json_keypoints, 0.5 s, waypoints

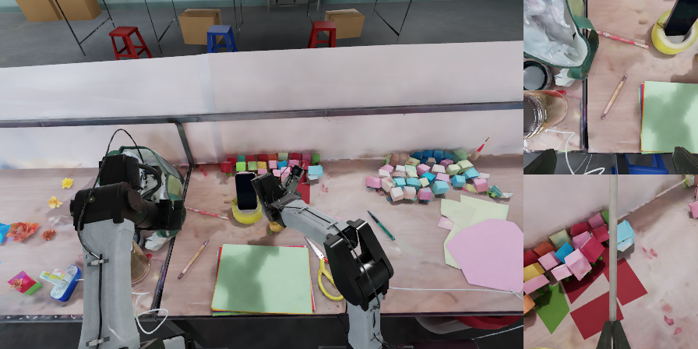R 477 -78 163, 78 -39 -49, -53 -83 -17, 4. L 272 271 314, 45 -1 -89, 1 -100 1, 92. Camera -78 12 860, 67 1 -74, -1 -100 -2
{"right": {"points": [383.6, -31.2, 221.7, 483.1, -68.3, 164.6, 470.5, -88.1, 160.5]}, "left": {"points": [217.5, 271.6, 421.1, 272.3, 214.9, 314.7, 271.7, 327.1, 313.7]}}

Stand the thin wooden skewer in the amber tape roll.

{"right": {"points": [374.1, -31.0, 190.5, 472.2, -69.5, 132.2, 461.5, -86.6, 129.0]}, "left": {"points": [217.5, 271.6, 421.2, 272.4, 214.8, 314.9, 271.8, 327.0, 313.9]}}
